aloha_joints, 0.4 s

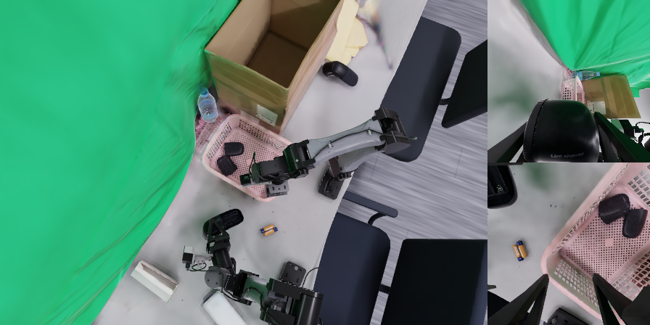R joints 40 75 56 -55 2 4, 207 -59 118, 23 15 -96, 58 -81 1, 68. L joints 9 85 12 53 53 -61, 306 149 104, 69 -69 -22, -1 -31 95, 76. Camera 171 189 1200, 12 -25 -96, -90 -44 0
[0.161, 1.478, 0.205, 0.929, 0.919, -1.065, 0.82, 0.697, 1.303, 0.977, -0.958, 0.041, 0.068, 0.74]

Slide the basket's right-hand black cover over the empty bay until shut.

[0.161, 1.478, 0.205, 0.929, 0.919, -1.065, 0.38, 0.469, 1.374, 1.014, -0.930, -0.033, -0.180, 0.74]
